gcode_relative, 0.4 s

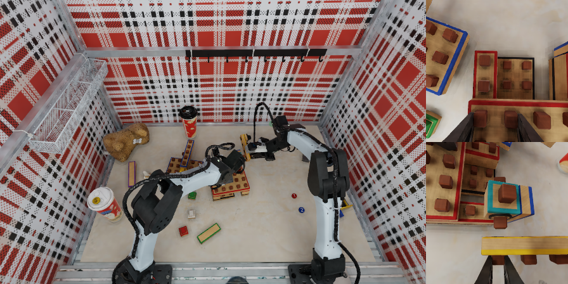R 465 -125 91, 8 67 -74, 95 18 27, 13. L 366 40 78, 50 9 -86, 18 -98 0, 45. Camera -122 57 899, 64 0 -77, -1 -100 -1

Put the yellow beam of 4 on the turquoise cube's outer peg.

T1 G91 G1 X0.0 Y0.3 Z-0.1 A0.0 B0.1 C0.1 S0.0
T2 G91 G1 X0.0 Y0.0 Z0.0 A0.0 B0.0 C0.0 S31.0
